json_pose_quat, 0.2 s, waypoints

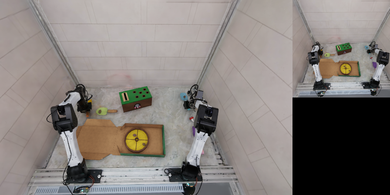R 527 -442 15, 57 7 -82, -11 99 1, 59. L 455 411 23, 6 6 -100, -25 97 4, 23. Camera -122 -58 893, 64 -2 -77, -2 -100 1
{"right": {"position": [0.527, -0.442, 0.015], "rotation": [0.299, -0.051, 0.953, 0.019], "gripper": 0.059}, "left": {"position": [0.455, 0.411, 0.023], "rotation": [0.035, -0.124, 0.991, 0.025], "gripper": 0.023}}

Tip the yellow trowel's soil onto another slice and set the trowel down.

{"right": {"gripper": 0.056}, "left": {"position": [0.460, 0.412, 0.023], "rotation": [0.045, -0.124, 0.991, 0.024], "gripper": 0.000}}
